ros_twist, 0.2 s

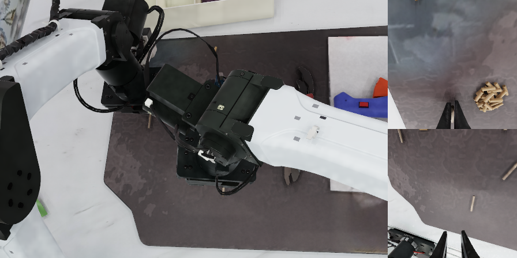R 208 122 89, 2 30 -95, 3 -95 -30, 19. L 350 248 23, 3 -4 -100, -3 -100 3, 5. Camera 10 11 719, 39 20 -90, 7 -98 -18

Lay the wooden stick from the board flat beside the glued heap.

right_twist: {linear: {x: -0.007, y: 0.013, z: -0.041}, angular: {x: -0.33, y: 0.01, z: 0.00}}
right_gripper: {position: 0.020}
left_twist: {linear: {x: 0.000, y: 0.000, z: 0.000}, angular: {x: 0.00, y: 0.00, z: 0.00}}
left_gripper: {position: 0.018}
